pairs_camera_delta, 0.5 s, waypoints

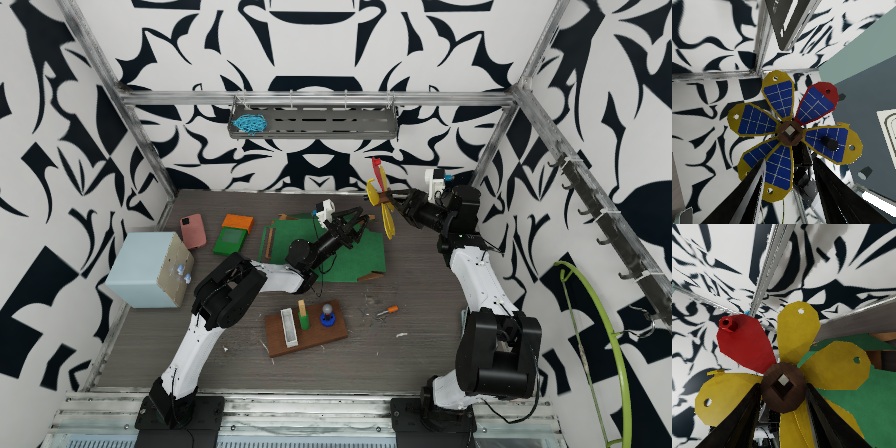R 147 -65 809, -74 -42 53, 42 33 85, 45. L 68 -24 835, 75 -65 -10, -40 -33 -85, 53. Camera 914, 1 -62 -78

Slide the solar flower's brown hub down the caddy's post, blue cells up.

R: position x=-1 y=+2 z=+2 rotation rx=-0.4 ry=-0.1 rz=-0.4 grip=-45 | L: position x=+0 y=+0 z=+0 rotation rx=+0.1 ry=+0.0 rz=+0.0 grip=+1
